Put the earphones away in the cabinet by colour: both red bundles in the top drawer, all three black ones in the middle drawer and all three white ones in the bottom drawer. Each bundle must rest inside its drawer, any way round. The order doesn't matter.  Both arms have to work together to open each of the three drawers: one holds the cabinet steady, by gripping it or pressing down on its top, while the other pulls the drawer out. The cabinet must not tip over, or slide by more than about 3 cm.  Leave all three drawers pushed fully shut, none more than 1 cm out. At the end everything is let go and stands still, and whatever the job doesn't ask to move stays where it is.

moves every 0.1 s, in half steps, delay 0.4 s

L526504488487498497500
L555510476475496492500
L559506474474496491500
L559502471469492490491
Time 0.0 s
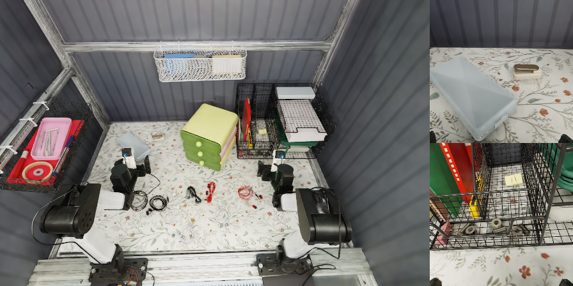C551 R562699381496538592599511500091 L407694387494522597600503505090

L553510472461484490491
L535508477467484493495
L544512469462484492494
L544520461458480491494
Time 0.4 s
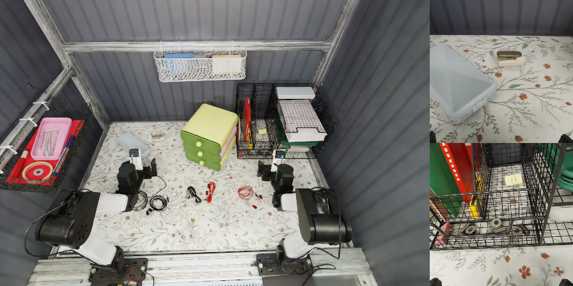C551 R562699381496538592599511500091 L416696383497532595600502503088

L533514468467482493500
L544508464465484491494
L543512458461480493494
L533504468468482494500
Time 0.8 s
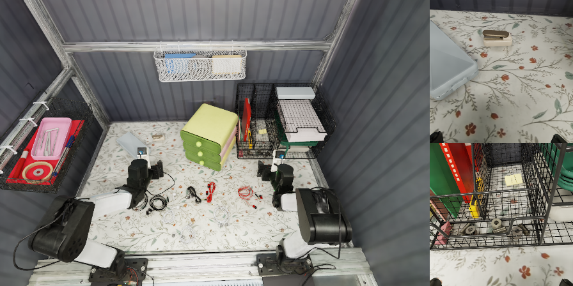C551 R562699381496538592599511500091 L425697380495548588600499507078

L544510464465484494494
L543528453456480494494
L529528459463482497500
L543522455460484495494
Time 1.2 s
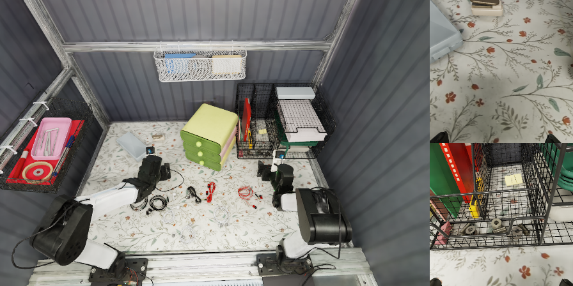C551 R562699381496538592599511500091 L435698376494562578599496511071

L543524450457482495494
L535518462464486496500
L547520454460486495500
L550524445453484494500
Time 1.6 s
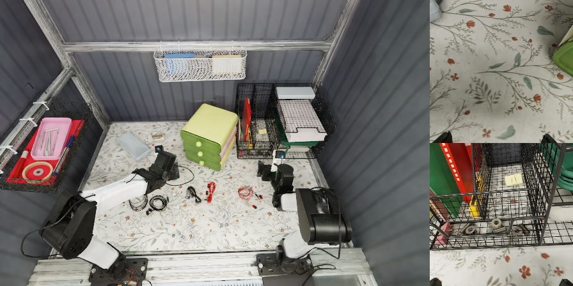C551 R562699381496538592599511500091 L444700371494574567598493517064

L562522445451484493500
L562520443451486493500
L544520443456486496500
L531516448462488499500
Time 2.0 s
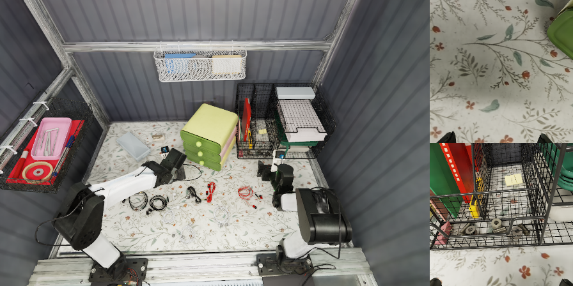C551 R562699381496538592599511500091 L452701367493584554597493524060

L522514453467488501500
L519510459472490502500
L516508466476492501500
L513508469480494502500
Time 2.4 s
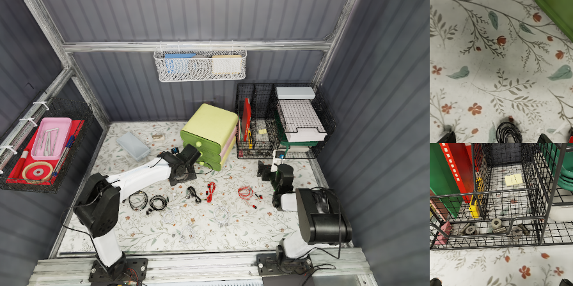C551 R562699381496538592599511500091 L463703363496593537595493530060

L512506471482494503500
L512506473482496503500
L512506476483496504500
L508506475483496504500
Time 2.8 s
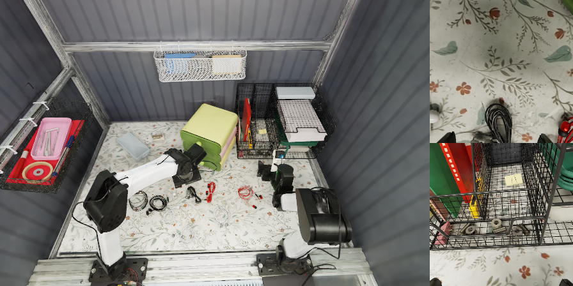C551 R562699381496538592599511500091 L468704359497596527594494534060

L503504479488498505500
L498502480490498505500
L496502483490498505500
L496502486492498506500
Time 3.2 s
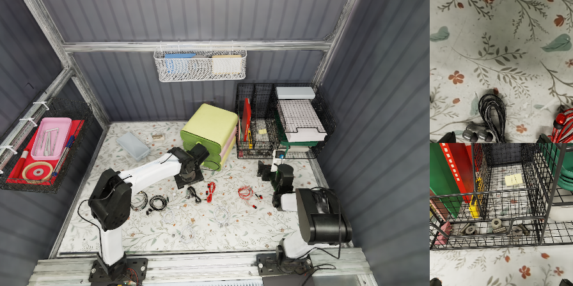C551 R562699381496538592599511500091 L471705358497597522593494536060

L496500486493498505500
L495502488493500505500
L495502488493500505500
L497502492
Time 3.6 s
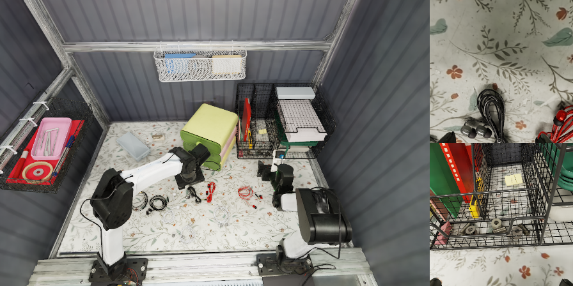C551 R562699381496538592599511500091 L471705357497598520593495536060

L498500496
hold
hold
hold
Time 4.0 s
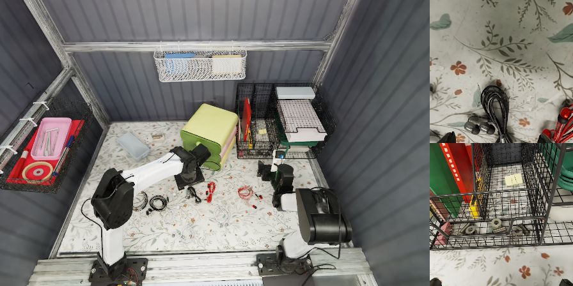C551 R562699381496538592599511500091 L471705355496598518593498537060

hold
hold
L496530499501496498500
L488558495501492498500
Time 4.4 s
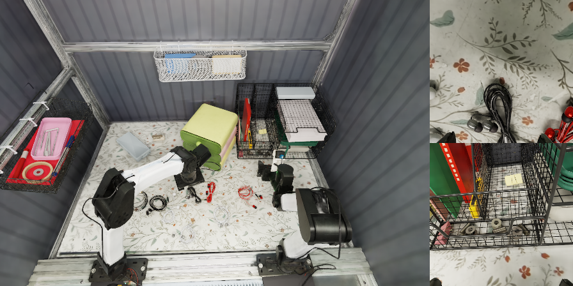C551 R562699381496538592599511500091 L470705355495598517593499537060

L482580493500490500500
L486578498500492500500
L495566512503494497500
L500548513505496497500
L497538510
L494530508
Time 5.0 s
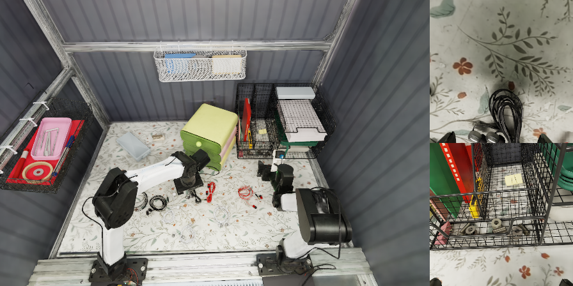C551 R562699381496538592599511500091 L469713353493599515592500539060

L492528506
L489526504500498500494
L487526502500498500494
L487526500499498502488
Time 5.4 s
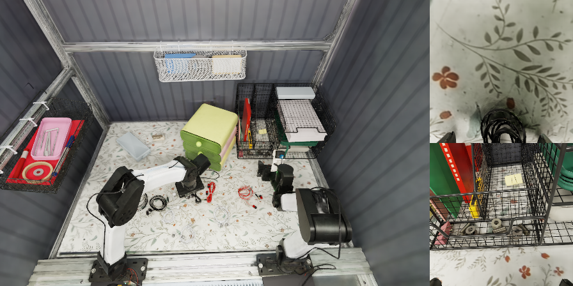C551 R562699381496538592599511500091 L470719353494599516592499540060

L489526501500498500488
L490528502500498500488
L492528501498498499488
L494498500498498499488
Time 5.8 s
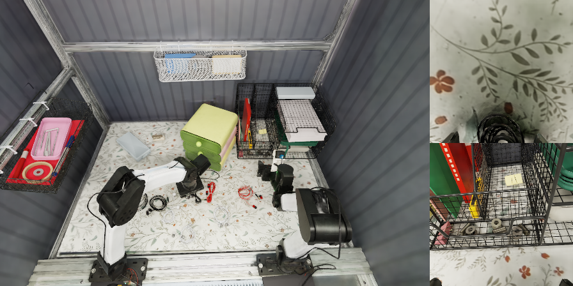C551 R562699381496538592599511500091 L470720354494598517592499540053

L498468499498498499488
L503440500498498499488
L507410501498498499488
L504422501501500498494
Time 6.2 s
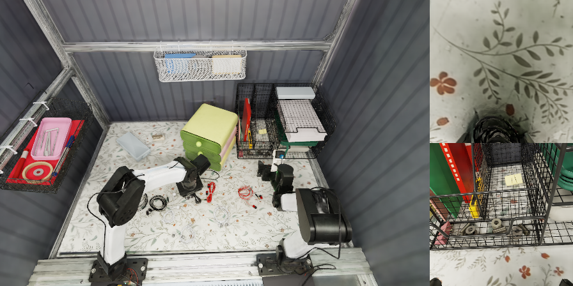C551 R562699381496538592599511500091 L469720354494598517592499540034

L494444495500500500494
L488468487499500502494
L491470489500500500504
L494470495
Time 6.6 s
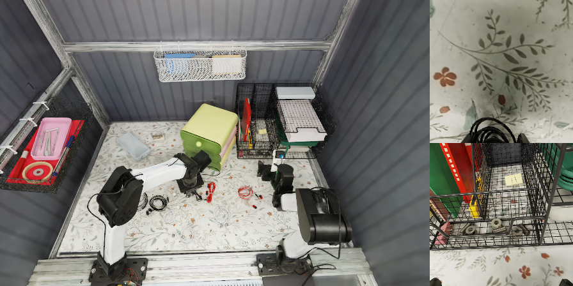C551 R562699381496538592599511500091 L471715355495598517591498540030

L497468497
L497470500
L499478502
L500488503
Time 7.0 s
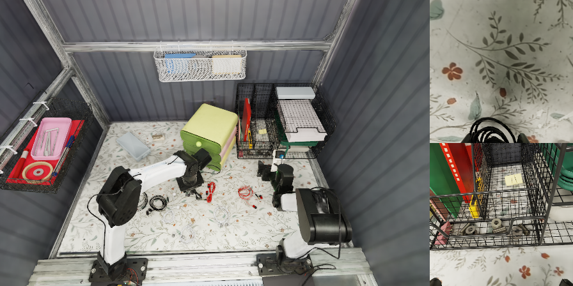C551 R562699381496538592599511500091 L470713355494599515591500540030

L500498503
hold
L502500504
L502500504
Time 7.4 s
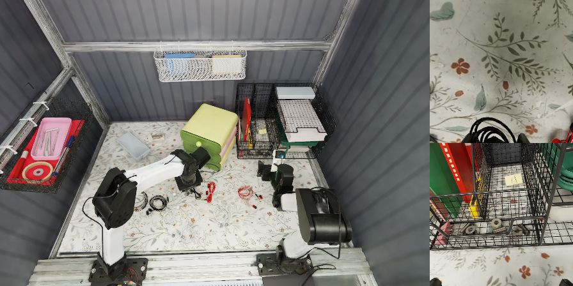C551 R562699381496538592599511500091 L470709354495599516591498540030

hold
hold
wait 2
L502510473500490500500
L504520443500482500500
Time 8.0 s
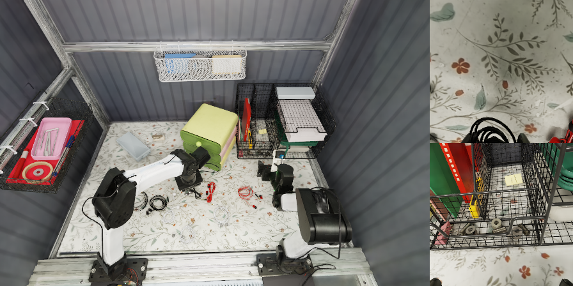C551 R562699381496538592599511500091 L470709354495599516591498540030

L503526426499478502500
L502532420499468502500
L503536432502458501500
L498546453504456501500
L495552469503458503500
L492538488503468503500
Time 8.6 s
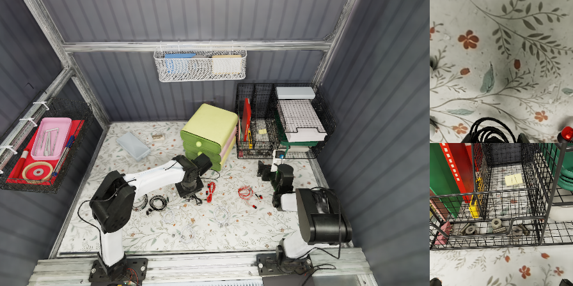C551 R562699381496538592599511500091 L471711346494599515589499546030

L491528495503480503500
L488524492499490504521
L485522490496496507520
L493490489496498507513
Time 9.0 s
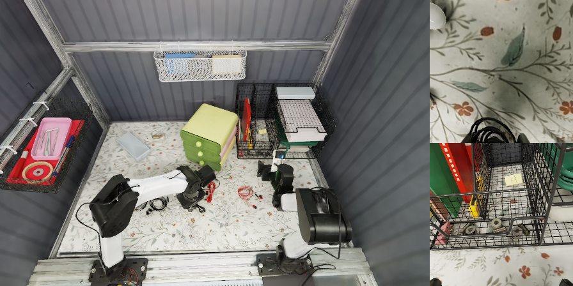C551 R562699381496538592599511500091 L472716339492599514579497561030

L501458490496498507500
L504448493499514507500
L502454491502532507500
L493474486504546511500
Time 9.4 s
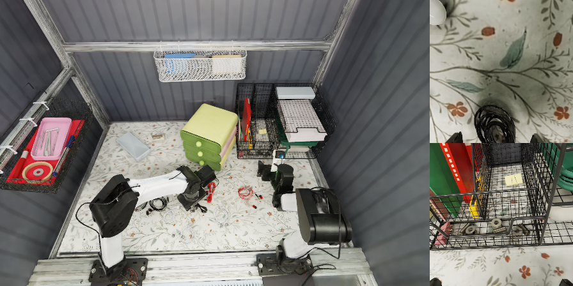C551 R562699381496538592599511500091 L473716340493599515575495566050

L495482490505554512500
L501490496508558512506
L506494500508560512506
L516498509508562512506
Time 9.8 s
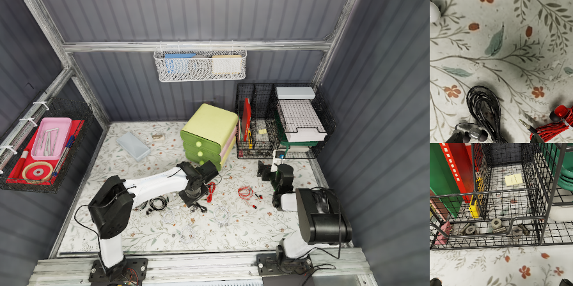C551 R562699381496538592599511500091 L476709340495598518578493562050

L524500512508562512500
L537500521511562509500
L546502526512560508500
L539510522509548508500
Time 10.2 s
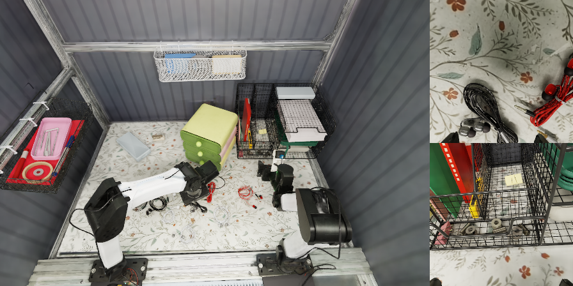C551 R562699381496538592599511500091 L477706341498598522591493540056

L533520520508542509500
L528524516507538511500
L528522516508536509500
L528518516509532508500
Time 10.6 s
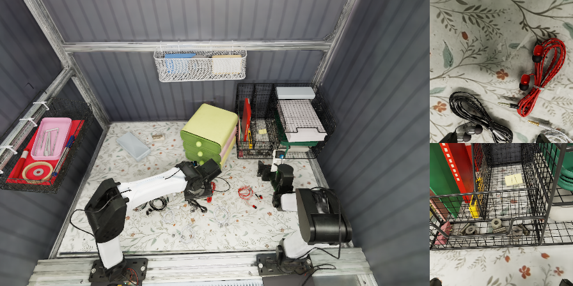C551 R562699381496538592599511500091 L482703344503596527599493514058

L521518513506524508500
L519518511506522508500
L519520511506524508500
L521520513508528506500
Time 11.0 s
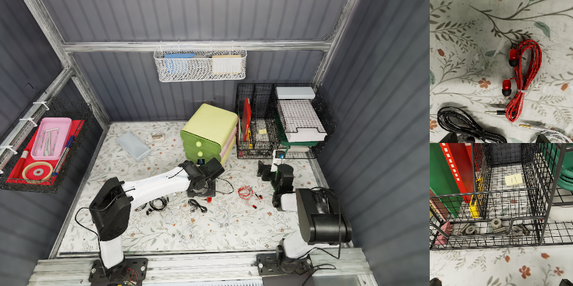C551 R562699381496538592599511500091 L486703346506596529600494498058

L524520512509530508500
L519520511508524506500
L515522507505518507500
L512522505502512507500
